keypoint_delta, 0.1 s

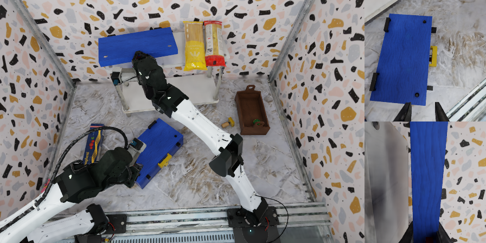R -154 531 607, -36 4 93, -3 -100 3, 23. L -158 722 272, 36 77 53, 83 -1 -55, 29. Camera 949, 0 85 53, 100 0 0

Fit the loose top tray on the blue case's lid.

R502488494499469502501516499 L500500500504499498496500503
